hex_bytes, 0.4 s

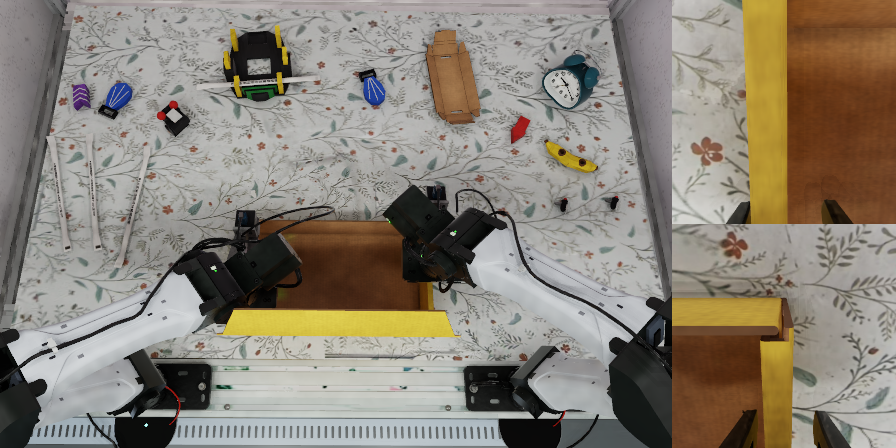R 159 824 202, 2 99 15, 100 -2 -2, 35. L -132 830 172, 1 96 28, 100 0 -2, 36. Camera 867, 1 95 31, 100 -1 0

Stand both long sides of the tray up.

80B7FE7D58008008009C280D8027DD8017F77FF9C1
